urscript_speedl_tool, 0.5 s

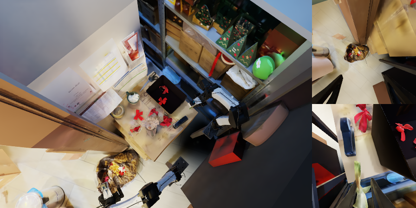R 280 1264 348, -50 82 -28, -48 1 88, 29. L -288 1230 -230, -19 87 46, 92 -1 40, 95. Camera 1351, 0 96 27, 100 0 0

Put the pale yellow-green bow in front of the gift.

speedl(in_tool([0.148, -0.004, 0.049, 0.00, 0.00, 0.01]), a=5) # right
rq_move(198) # right
speedl(in_tool([0.000, 0.000, 0.000, 0.00, 0.00, 0.00]), a=5) # left
rq_move(0) # left
